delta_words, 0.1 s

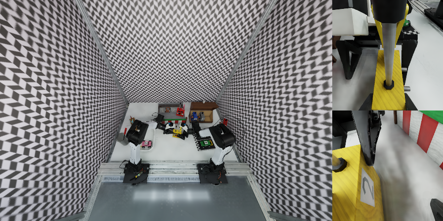R 126 863 429, -84 49 24, 33 12 94, 105. L 63 823 412, 90 41 -18, -20 0 -98, 34. Camera 896, -1 77 63, 100 1 0

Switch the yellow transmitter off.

R left 13 down 6 away 9 cw 1 tipright 1 open 1 L up 2 near 1 tipaway 0 close 34
